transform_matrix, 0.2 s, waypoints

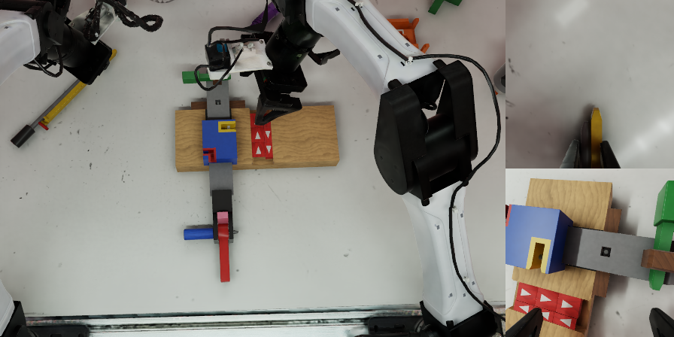R 379 -43 59, -24 41 -88, 96 22 -17, 92. L 465 215 14, 28 -22 -93, -63 -77 -1, 16. Camera 0 0 854, 31 -5 -95, -3 -100 4
right matrix: -0.121 0.962 -0.245 0.379 0.886 0.216 0.410 -0.043 0.447 -0.167 -0.879 0.059; gripper: 0.092
left matrix: 0.720 -0.634 0.281 0.465 -0.596 -0.773 -0.217 0.215 0.355 -0.011 -0.935 0.014; gripper: 0.016

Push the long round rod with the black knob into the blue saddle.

right matrix: -0.118 0.963 -0.242 0.379 0.887 0.212 0.410 -0.043 0.446 -0.166 -0.880 0.059
left matrix: 0.726 -0.632 0.271 0.456 -0.592 -0.775 -0.221 0.213 0.350 0.000 -0.937 0.014; gripper: 0.013
